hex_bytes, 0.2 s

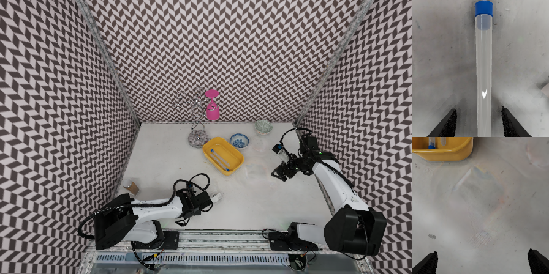R 346 735 396, -31 89 33, 75 2 66, 92. L -87 877 260, -4 94 34, 100 2 5, 47. Camera 894, -1 78 63, 100 1 0

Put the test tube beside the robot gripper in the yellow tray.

80080080080080080000E7FB7FE8137F87FB800F70
